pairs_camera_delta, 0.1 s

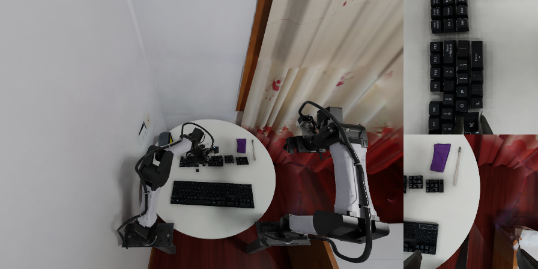R 407 55 687, -1 23 97, 100 -4 2, 92. L 34 155 962, 52 52 67, 1 78 -62, 14. Camera 883, -2 -65 -76

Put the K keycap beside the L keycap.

R: position x=+0 y=+0 z=+0 rotation rx=+0.1 ry=+0.0 rz=-0.1 | L: position x=-3 y=+11 z=+5 rotation rx=-1.4 ry=-0.5 rz=+0.3 grip=-4
